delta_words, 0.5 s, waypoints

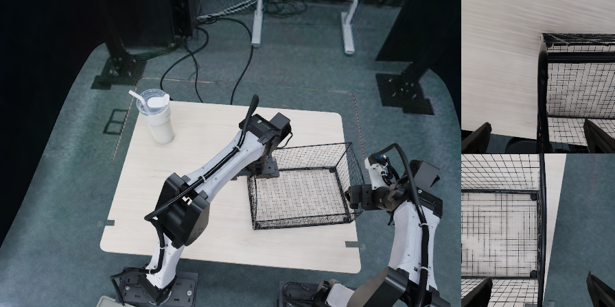R 393 769 298, -5 88 48, 100 1 9, 92. L 70 771 348, -2 100 2, 100 2 9, 90. Camera 910, 1 87 49, 100 -1 0

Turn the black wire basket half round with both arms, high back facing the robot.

R right 0 close 4 L up 2 tipaway 0 close 3
